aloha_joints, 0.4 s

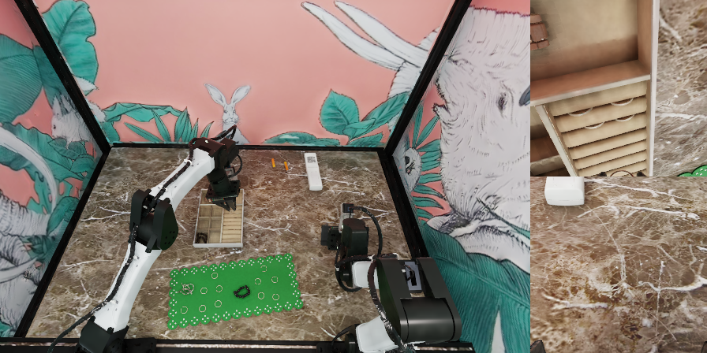R joints 3 86 19 34 8 0, 356 -312 57, 83 -10 -55, -7 -99 8, 91. L joints -30 150 146 -88 17 -23, 417 43 66, -17 -25 -95, -4 -97 26, 18. Camera -111 -60 884, 63 -1 -78, 1 -100 2
[-0.528, 2.627, 2.549, -1.529, 0.298, -0.394, 0.20, 0.054, 1.505, 0.335, 0.595, 0.142, -0.008, 1.00]

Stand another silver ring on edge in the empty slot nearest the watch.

[-0.518, 2.675, 2.573, -1.558, 0.274, -0.404, 0.15, 0.054, 1.505, 0.335, 0.595, 0.142, -0.008, 1.00]
